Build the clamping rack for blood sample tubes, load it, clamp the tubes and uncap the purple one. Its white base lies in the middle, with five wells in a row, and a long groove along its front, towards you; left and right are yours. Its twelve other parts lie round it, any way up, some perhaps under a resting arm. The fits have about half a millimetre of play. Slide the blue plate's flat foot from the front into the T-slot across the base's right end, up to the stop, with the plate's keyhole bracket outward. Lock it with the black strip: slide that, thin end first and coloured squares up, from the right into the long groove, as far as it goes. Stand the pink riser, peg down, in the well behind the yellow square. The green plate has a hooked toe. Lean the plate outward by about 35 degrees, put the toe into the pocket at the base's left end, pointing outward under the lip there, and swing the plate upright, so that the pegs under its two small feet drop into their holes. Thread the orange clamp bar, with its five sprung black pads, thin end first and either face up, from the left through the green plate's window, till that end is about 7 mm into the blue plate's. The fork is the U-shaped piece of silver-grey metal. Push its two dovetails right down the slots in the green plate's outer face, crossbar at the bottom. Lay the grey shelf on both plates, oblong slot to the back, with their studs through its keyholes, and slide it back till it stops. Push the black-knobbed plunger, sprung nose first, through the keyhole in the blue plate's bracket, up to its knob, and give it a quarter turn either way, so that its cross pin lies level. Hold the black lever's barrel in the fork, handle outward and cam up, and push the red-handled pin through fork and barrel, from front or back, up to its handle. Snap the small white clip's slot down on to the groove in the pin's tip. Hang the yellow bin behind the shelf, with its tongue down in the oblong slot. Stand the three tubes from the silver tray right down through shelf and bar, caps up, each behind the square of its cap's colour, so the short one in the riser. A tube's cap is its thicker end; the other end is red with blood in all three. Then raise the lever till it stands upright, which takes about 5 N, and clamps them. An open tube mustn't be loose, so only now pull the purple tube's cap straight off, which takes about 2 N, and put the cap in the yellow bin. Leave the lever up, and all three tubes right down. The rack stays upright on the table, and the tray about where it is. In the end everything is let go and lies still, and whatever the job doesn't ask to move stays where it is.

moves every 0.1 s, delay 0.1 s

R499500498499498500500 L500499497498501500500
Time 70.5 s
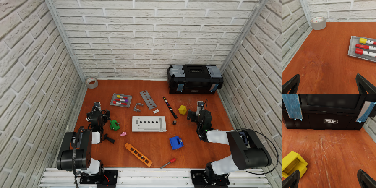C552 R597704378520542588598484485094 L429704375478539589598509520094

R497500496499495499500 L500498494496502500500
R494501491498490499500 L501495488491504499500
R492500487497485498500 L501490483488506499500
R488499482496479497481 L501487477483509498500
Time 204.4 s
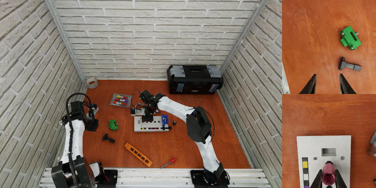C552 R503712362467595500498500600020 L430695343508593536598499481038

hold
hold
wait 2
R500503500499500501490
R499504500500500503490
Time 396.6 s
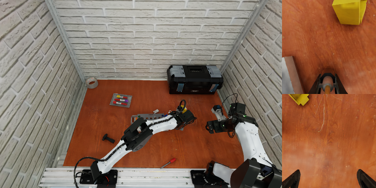C552 R609694342495593536599499516092 L559722361516587547595500469021

R467488507515486508462 L499467500
R462485510518484510462 L500458501500500498490
R459484511519482510479 L496449500501501496490
R458482512520482510500 L493441499501501494490
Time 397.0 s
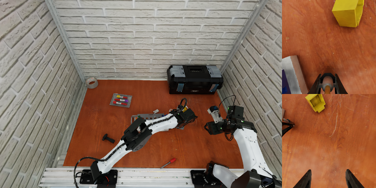C552 R601691342485588546596503527055 L559718361515587546595500469021

R468485511516486508500 L492444498501501494490
R472486511515487508500 L491437498502501491490
R474486511514488508500 L488437496501502490490
R471486510515487508500 L485437495501502490490
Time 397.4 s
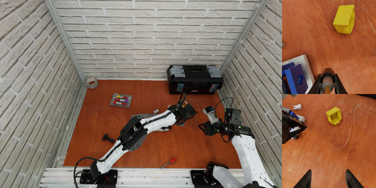C552 R591688343472579554592505540055 L557707362519587546595496468021

R470484510515487508500 L484435495501502488490
R470482510516487508500 L484434495501503487490
R471482510516487508500 L483435493501504486490
R478485509512490507500 L489447495501503488490
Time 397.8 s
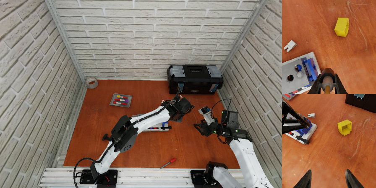C552 R583686344461571559586504551055 L552693361527585545594487467021

R478485509512491507500 L488449494501503487490
R476484509513490508500 L487448493501504485490
R471483508515488509500 L482445492501505483490
R469480508516487509500 L479437494503505479490
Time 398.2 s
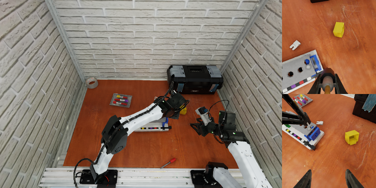C552 R577684345452563561580504559055 L547684360535583542592479466021

R467478509518487509500 L479433494504505475490
R470478509517488509500 L482438493504506476490
R468477510518487510500 L481444492503507474490
R466474511520486511500 L479448491503508472490
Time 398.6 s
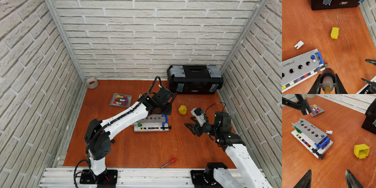C552 R568682346441552562572501569055 L537672359550576542586463465021

R472477509517488509500 L485458491503507477490
R470476509518487510500 L484463491505508474490
R467474509520486510500 L484469491506509471490
R460472508522484511500 L480483488505509471490
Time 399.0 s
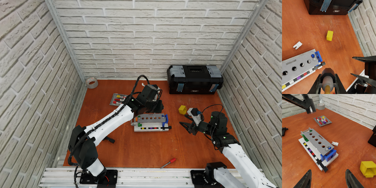C552 R559679347430539560564497577055 L528667357564566539577447464021

R458470508524483512500 L481483493506508471490
R459467508525483513500 L493478494508508474490
R460465508526484513500 L500476495508508477490
R472467505522488511500 L506469496509507482490
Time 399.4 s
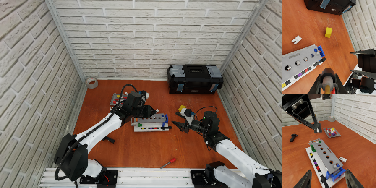C552 R546677349417524551550490586055 L519674355576555535565433464021

R475468504520490510500 L507466497509505486490
R478471504518491509500 L507465497508504489490
R477477503515491508500 L505469497507503491490
R483480503513494506500 L503473496506502493490
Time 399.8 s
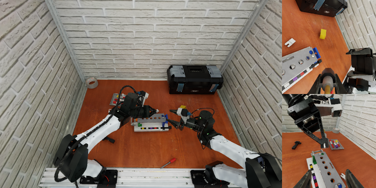C552 R538673350411511545542482589055 L520673355581548534558429460021

R486477504512495506500 L503474497505501493490
R487476504511496505500 L502475497505501494490
R487480505509497505500 L502476497505501494490
R488481506509497504500 L502476497505501494490
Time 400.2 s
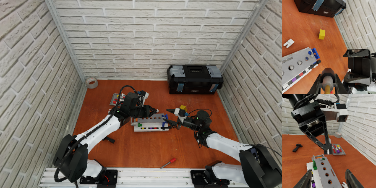C552 R534671350409505541539478590055 L520672355582547534558429460021

R490483507508498504500 L502476497505501494490
R490483508507499504500 L502476497505501494490
R490484507507499503500 L502476497505501494490
R492485507506500503500 L502476497505501494490
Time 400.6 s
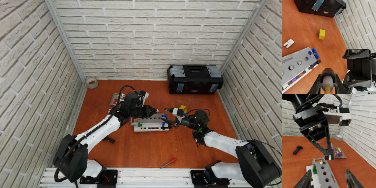C552 R531670350408503538536476590055 L520672355582546534557429460021

R495486507505500503500 L502478497505501494490
R497487508505501503500 L502485498503501496490
R498488507504501502500 L502494499
R498488507504501502500
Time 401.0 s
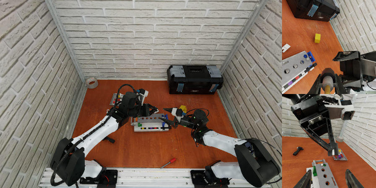C552 R530670350407502537535475590055 L520666355584541536554428456021

R498488507504501502500
R498488506504501502500
R498489506504501502500
R498489506504501502500
R498489506504501502500
R499489506504501502500
R499489506504501502500
R499490506503501502500
R499493505503501502500
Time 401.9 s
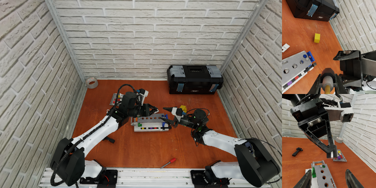C552 R529669351407501537535474590055 L520666355584541536553428456021

R499493505502501501500
R499493505
R499493505
R499494504
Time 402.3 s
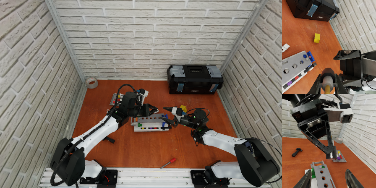C552 R529668351407500537536473590055 L520666355584541536553428456021

R500495504
R500495504
R500495504
R500495504
R500495504
R500495504
R500496504
R500498503
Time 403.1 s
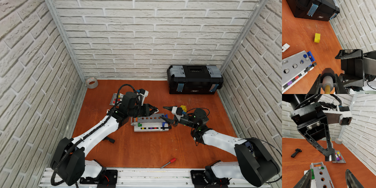C552 R529667351407499537536473589055 L520667355584541535553428456021

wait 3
R498501502
R496501503
R491501504500500501500
R487501505
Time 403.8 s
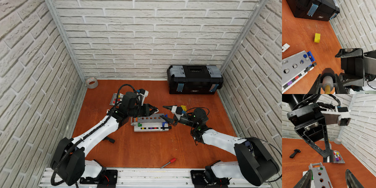C552 R528667352407499538536473589055 L520667355584541535553428456021

R485499505500500503500
R487496505501500503500
R491494504502500503500
R492494504502500503500
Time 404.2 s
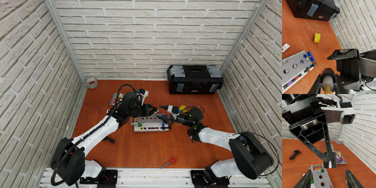C552 R524668354407500537536475590055 L520667355584541535553428456021

R492494503502500503500
R491496503
R493496502
R494496502
